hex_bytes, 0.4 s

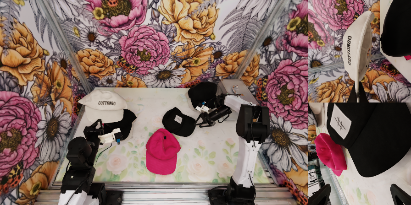R 279 730 434, -74 65 -19, 59 76 28, 93. L -251 535 334, -3 11 99, -13 98 -11, 3. Camera 795, 0 76 64, 100 0 0

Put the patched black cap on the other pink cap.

7FA8997FD84D7F57D0000800800800800800800FFF
